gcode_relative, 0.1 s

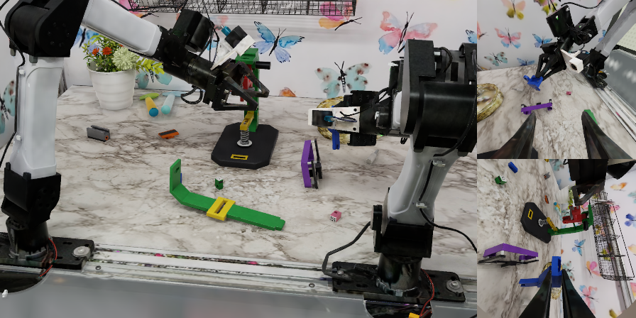R 298 -192 160, 66 69 -30, 40 2 92, 14. L 286 -51 197, -22 -93 -28, -97 23 -1, 61. Camera -722 -154 617, 87 12 -48, 14 -99 0

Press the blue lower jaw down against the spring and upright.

T1 G91 G1 X-6.1 Y9.4 Z3.2 A0.8 B-2.7 C2.7 S0.0
T2 G91 G1 X0.0 Y0.0 Z0.0 A0.0 B0.0 C0.0 S61.2
